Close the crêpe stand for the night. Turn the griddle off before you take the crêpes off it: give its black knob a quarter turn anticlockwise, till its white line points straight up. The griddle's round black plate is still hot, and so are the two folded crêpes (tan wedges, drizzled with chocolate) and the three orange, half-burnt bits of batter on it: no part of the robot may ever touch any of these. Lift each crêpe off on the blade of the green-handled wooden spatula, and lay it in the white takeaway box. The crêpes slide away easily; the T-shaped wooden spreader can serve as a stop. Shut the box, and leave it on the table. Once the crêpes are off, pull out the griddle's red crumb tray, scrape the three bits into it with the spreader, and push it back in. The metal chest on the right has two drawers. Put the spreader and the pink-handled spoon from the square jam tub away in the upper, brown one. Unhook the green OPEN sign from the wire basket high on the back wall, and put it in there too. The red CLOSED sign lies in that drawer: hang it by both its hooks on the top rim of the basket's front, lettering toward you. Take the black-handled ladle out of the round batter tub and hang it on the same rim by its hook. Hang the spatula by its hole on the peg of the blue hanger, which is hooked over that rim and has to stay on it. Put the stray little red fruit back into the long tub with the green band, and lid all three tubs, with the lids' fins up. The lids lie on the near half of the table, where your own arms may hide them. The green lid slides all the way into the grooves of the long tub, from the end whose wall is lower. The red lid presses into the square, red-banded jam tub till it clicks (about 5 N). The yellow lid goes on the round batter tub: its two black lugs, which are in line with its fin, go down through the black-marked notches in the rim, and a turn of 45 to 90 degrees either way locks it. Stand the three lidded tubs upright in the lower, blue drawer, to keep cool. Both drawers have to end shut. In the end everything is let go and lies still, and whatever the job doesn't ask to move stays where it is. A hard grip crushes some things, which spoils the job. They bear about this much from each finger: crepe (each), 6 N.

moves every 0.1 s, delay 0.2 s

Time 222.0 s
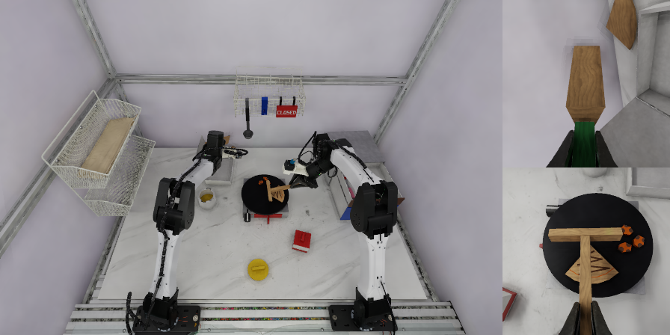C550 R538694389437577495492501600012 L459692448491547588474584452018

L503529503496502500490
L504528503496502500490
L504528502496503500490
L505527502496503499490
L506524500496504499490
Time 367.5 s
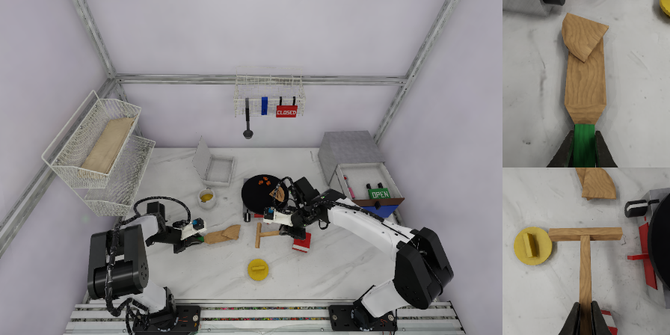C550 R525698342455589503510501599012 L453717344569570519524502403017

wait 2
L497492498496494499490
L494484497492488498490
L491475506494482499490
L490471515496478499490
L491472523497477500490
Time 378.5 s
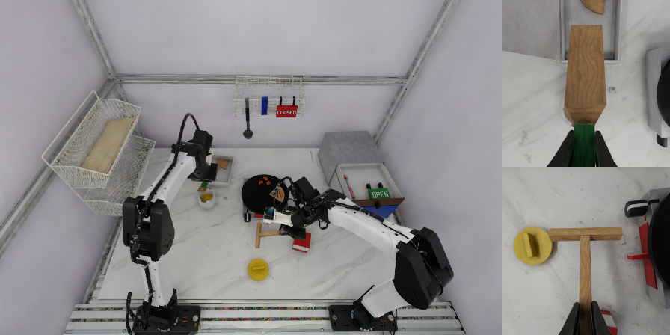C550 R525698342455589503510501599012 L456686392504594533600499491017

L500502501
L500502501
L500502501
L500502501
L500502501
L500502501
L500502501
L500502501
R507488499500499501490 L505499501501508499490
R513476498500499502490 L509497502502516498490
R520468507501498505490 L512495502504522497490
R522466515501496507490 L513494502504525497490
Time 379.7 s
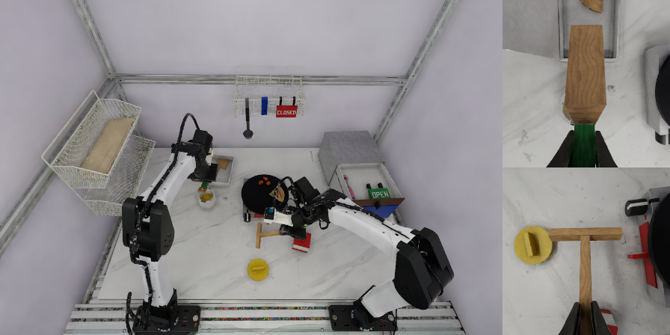C550 R527696343456590504511501599012 L458686391506594533599498486017

R516478511499495506490 L511494501504520497490
R513490514497493506490 L511494500504522497490
R511499519496491507490 L511493501505523496490
R513504528496492507490 L512492501506526496490
R516508533496493507490 L513492502506528495490
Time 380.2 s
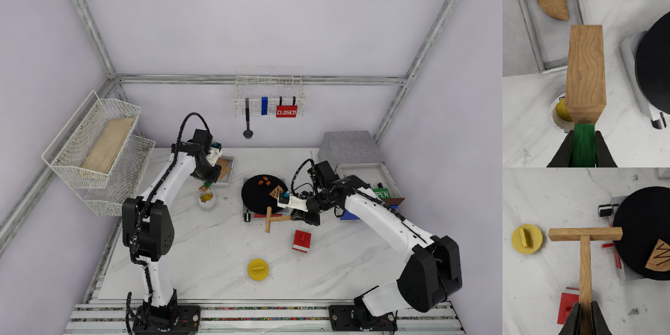C550 R535685352449586508510497599012 L463685391519593532592495461017

R515510531497492506490 L514493502506529495490
R514510530497492506490 L515494503506529495490
R515512529497493505490 L515498503506529495490
R517513529496494504490 L515505501504529495490
R518515529496495504490 L515513500502530495490
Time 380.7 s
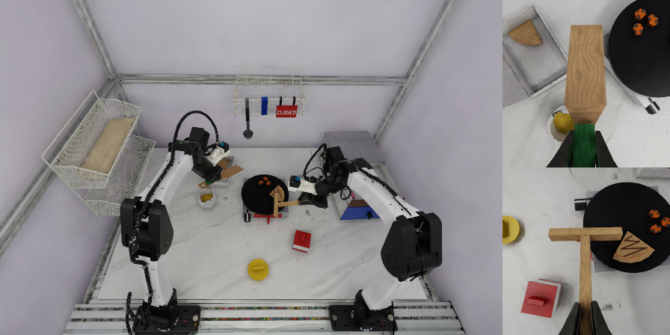C550 R544686369445583507507497600012 L468681392534589531575495433017

R519517528495496504490 L515516500502530495490
R519519527495496503490 L515517499502530495490
R518519525495496503490 L515516498503529495490
R511516514495496503490 L511512498502522495490
R509515510494497503490 L511512498501521495490
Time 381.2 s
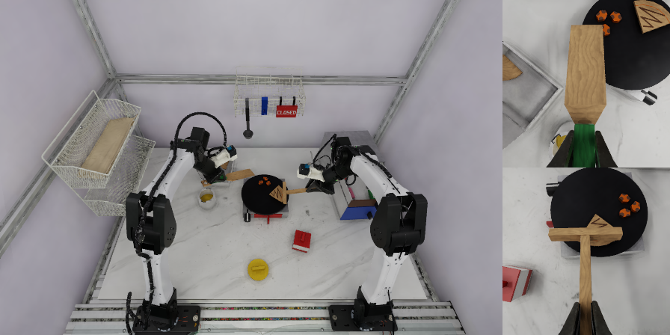C550 R554690385444583507506495600012 L473686392546586521548496412017

R507515507493497503490 L510512498501520495490
R507514509494498503490 L510513498500519495490
R504515502493498503490 L510516496500520495490
R500514495493498503490 L510516496500520495490
R496511493493498504490 L510516495499519495490
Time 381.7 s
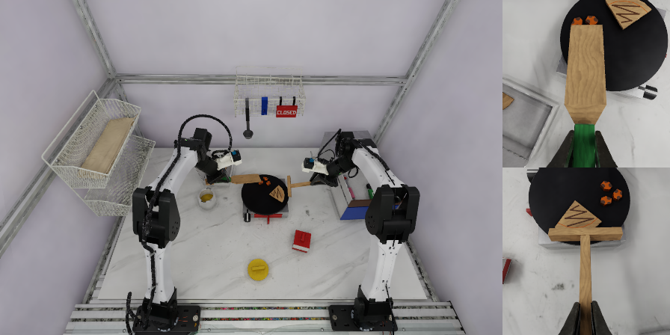C550 R559692392445583507504494600012 L477689393553584513525499403017

R495510493494499504490 L507512495498514495490
R495510494494499504490 L507511494498513496490
R496511494494499503490 L507511493498512496490
R496511495494499503490 L508512494498513495490
R498509496495499502490 L508514494497513495490
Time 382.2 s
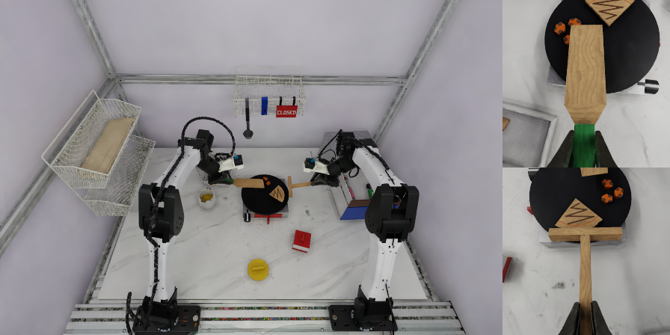C550 R559692391443582505504496600012 L479692393555583507510502401017

R499503497 L507514494497512495490
R499498499 L506511493496509496490
R500496500 L504508492496506496490
R500497501 L503505493495504496490
R501498501 L503505493495503496490
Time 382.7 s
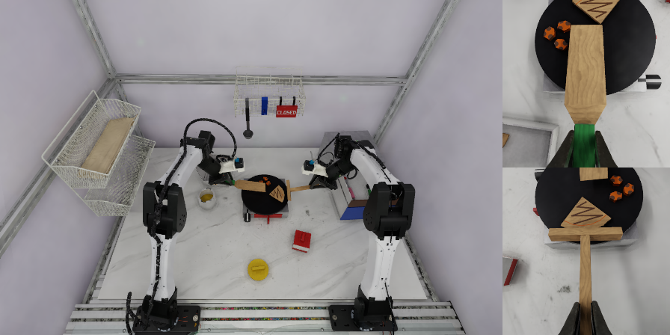C550 R558695389442581501503501600012 L480694394557582503499504400017

R501498501 L503506494495502497490
L503507494495502497490
L502507495495502497490
L501504496497501498490
L501501497
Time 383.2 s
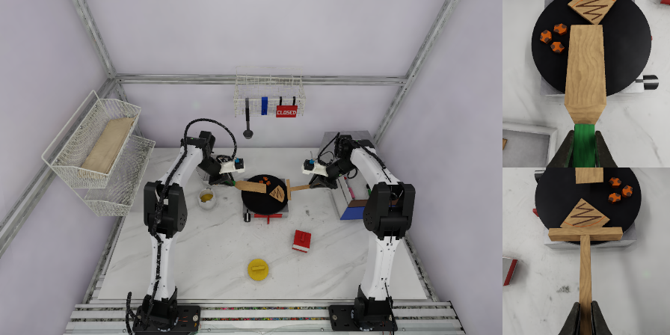C550 R558695390442581501503501600012 L481695393559581499497501400017

L501499498
hold
hold
hold
R499506499 L499505499
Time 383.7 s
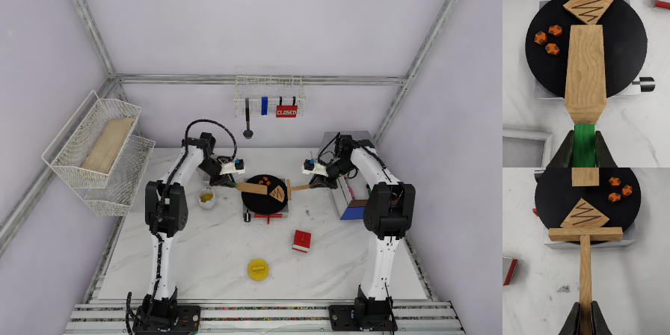C550 R558695390442581501503501600012 L481696392560580498497500400017

R499511499500501498490 L499508500
R499513499 L499507501
R498514498 L500504503
R498512499 L500503504
R498512499 L500503503
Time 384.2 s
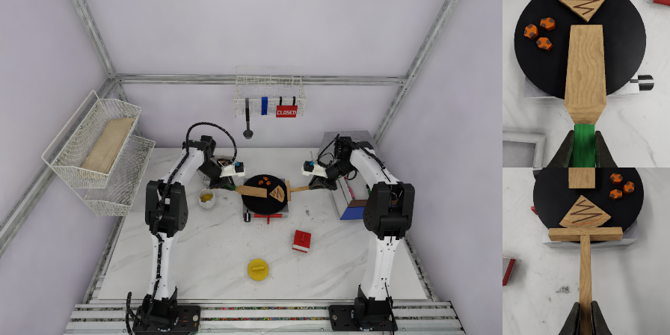C550 R558697390442581501503501600012 L481699391559580496497497400017

R499509499 L500501503
R499508500 L500502503
R499509500 L501502504
R499510499 L501502503
R499509498 L500501503
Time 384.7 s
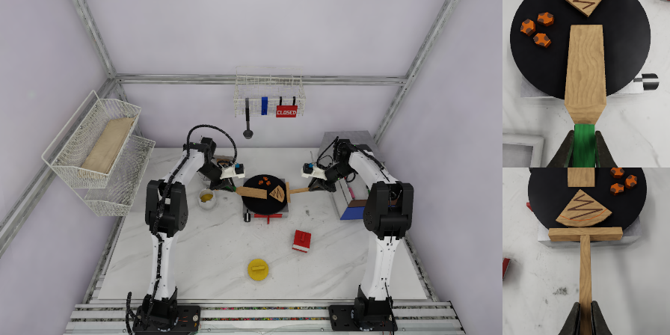C550 R558700390442581502503500600012 L481701391560580496497498400017

R499506498 L499500503
R499505498 L498499502
R499505497 L498499502
R499505497 L499499502
R499503497 L499499502
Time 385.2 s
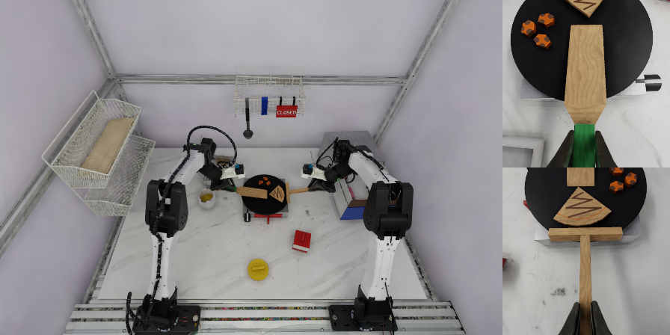C550 R558701390442581502503500600012 L481702391560580497496498400017

L498499501
L498499501
L498499501
L498499501
L498499500
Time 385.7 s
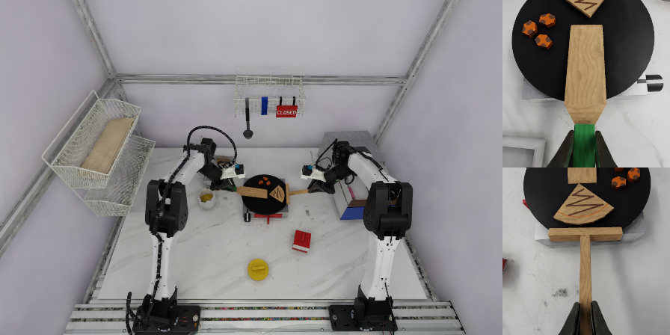C550 R558702390442582501504501600012 L482702392561580497496499400017

hold
hold
hold
hold
hold
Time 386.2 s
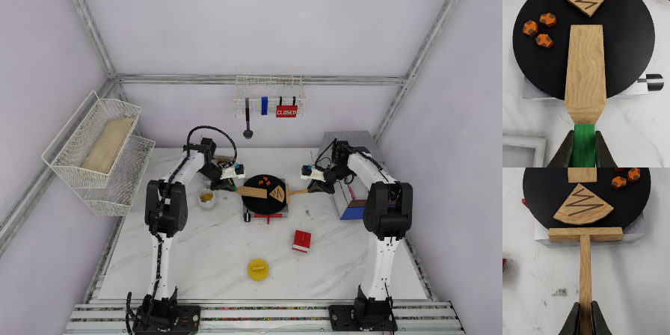C550 R558702390443582502504501600012 L481702392560580498497500400017

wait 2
L504501501
L507502501
L511503502
L515504502
L519504502
L522504501
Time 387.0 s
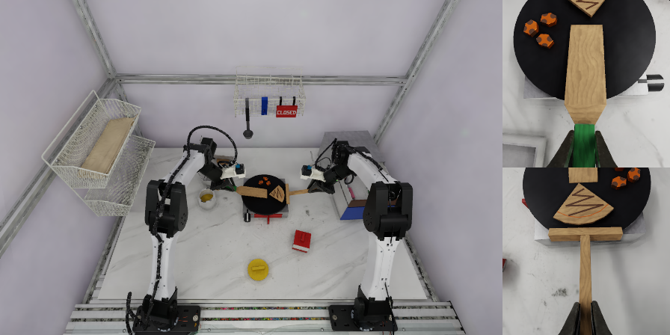C550 R558702390443582502504501600012 L482702392560580498497500400017

L522504501
L521504501
L521504502
L520504502
L516504503
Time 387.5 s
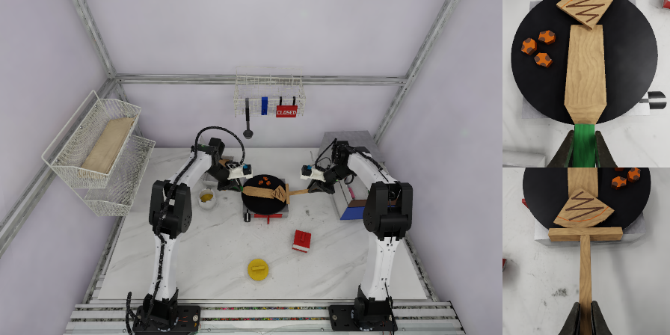C550 R558702390443582502504501600012 L489701391559580498497500400017

L515505503
L513505504
L512505504
L513504505
L513504505
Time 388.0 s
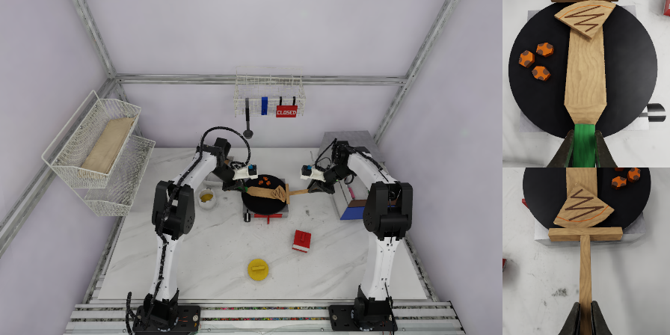C550 R558702390443582502504501600012 L493701391558581499497500400017

L513504505
L514505504
L512506503498500498490
L510507503498500497490
L508508503498500497490
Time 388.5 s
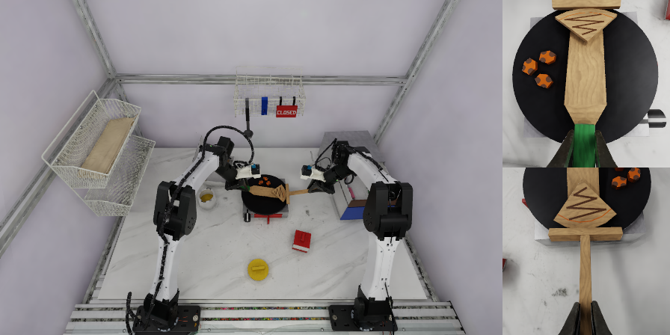C550 R558702389443582502504501600012 L496700391558582500498502400017

L507508504498500497490
L507508504498501497490
L507508503498501497490
L507507503499501497490
L506504501
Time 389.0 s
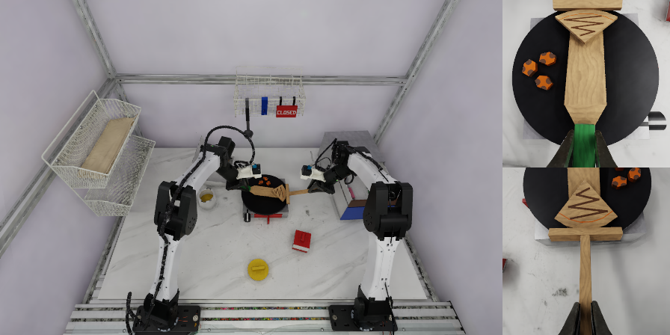C550 R558702389443582502504501600012 L496701391558582500498501400017

L504502500
L503502500
L502501499
hold
hold
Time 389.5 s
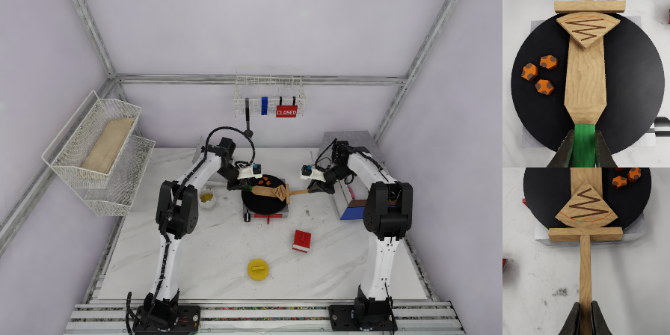C550 R558702389443582502504501600012 L497702392560580499498500400017

hold
hold
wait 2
R507494500500499501490
R515487499500499502490
R520478499501499505490
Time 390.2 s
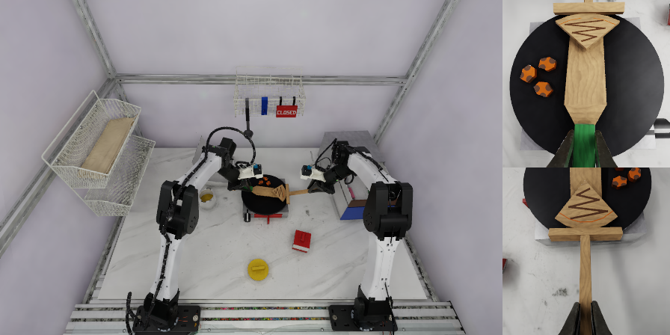C550 R558702389443582501504501600012 L498702392560580499497500400017

R524470502502500508490
R516476503502500508490
R505483501501499507490
R496492500500498506490
R494494501501498505490
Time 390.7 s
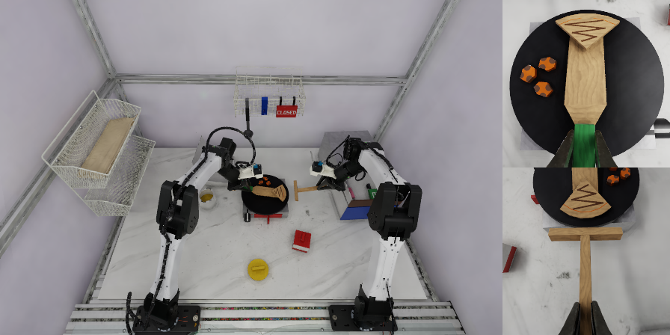C550 R566696389441581502505501600012 L498702392560580499497500400017

R494494503501499505490 L498492499499500495490
R495495504502499505490 L497484498499500490490
R495496504501499504490 L493479498499496486490
R497499503 L489475498499491484490
R499501502 L487473500502483487490
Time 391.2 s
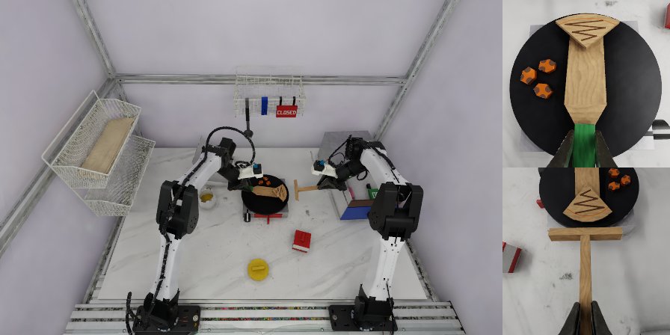C550 R565694389438579502504500600012 L498702391563578497498498400017

R500505500 L491467505506478490490
R500507499 L493467509508475493490
R501507500 L491471514509473494490
R501507500 L484478516508472497490
R501506500 L479482516507471498490
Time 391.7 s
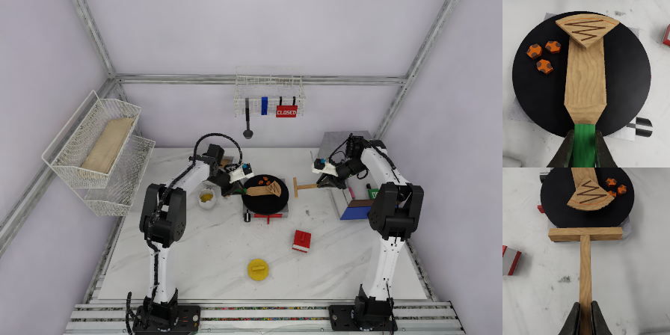C550 R565692389437578502503499600012 L491700388568573511522493403017

R501503500 L473481517507470499490
L467479518508469499490
L460478518509468499490
L457478517509468500490
L457480516509469500490
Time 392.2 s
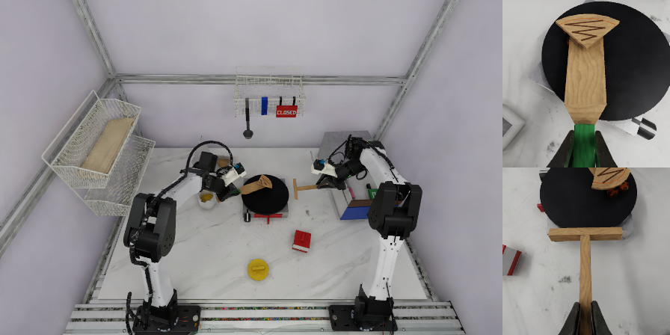C550 R565694389437578501503501600012 L482700388559574531553492416017

L458481516509469500490
L461482515509469500490
L465483514509470500490
L474481515509477500490
L477481515509477500490
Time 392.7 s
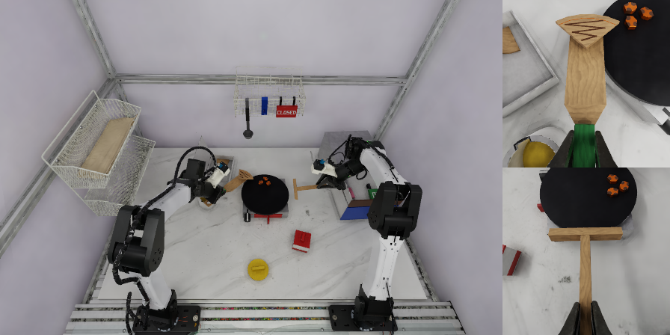C550 R565694389437578501503501600012 L469701388543576548579494439018

L477481515509477500490
L479482512509479501490
L481482511509479501490
L483481512510479501490
L484482511510479500490
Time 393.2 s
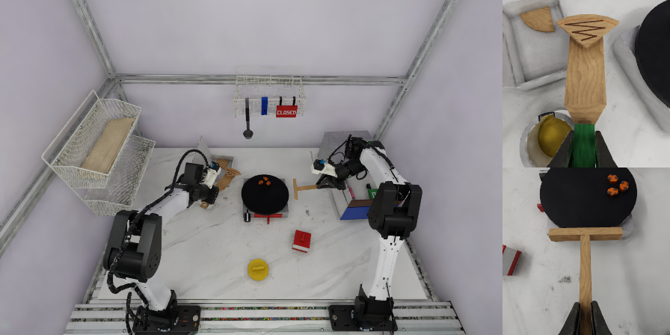C550 R565694389437578501503501600012 L462702389529577556591496459017

L488481511510484500490
L488481511510482500490
L487481511510479500490
L489482510510480501490
L490481510510485500490
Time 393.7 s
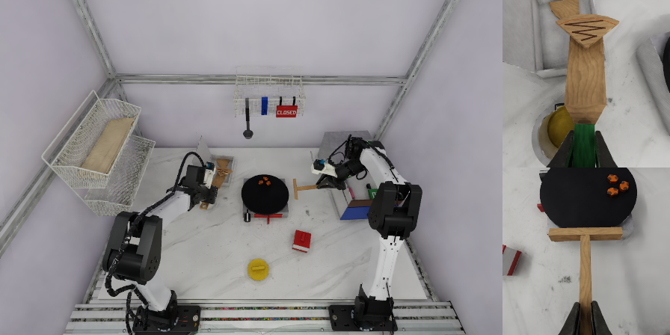C550 R565694389437578501503501600012 L459703389517578560597497477017

L491479510510490500490
L492479510510493500490
L494480509510495500490
L495480509510496500490
L496481509509497500490
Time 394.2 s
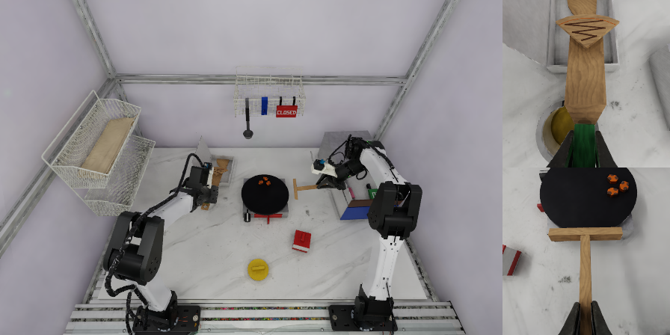C550 R565694389437578501503501600012 L457703390510577563599498487017

L498485508507498500490
L499492505504499500490
L500499502
L500501500
L500502499
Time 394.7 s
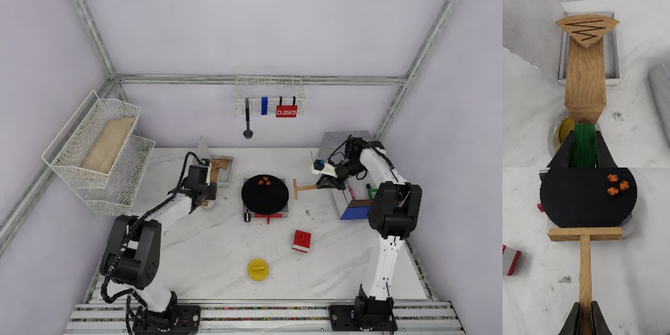C550 R565694389437578501503501600012 L456698392508572569599499490017

L500502498
L501502499
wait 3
L500506496495500500490
L500511493490500501490
L500513494488500501490
L501511497488500501490
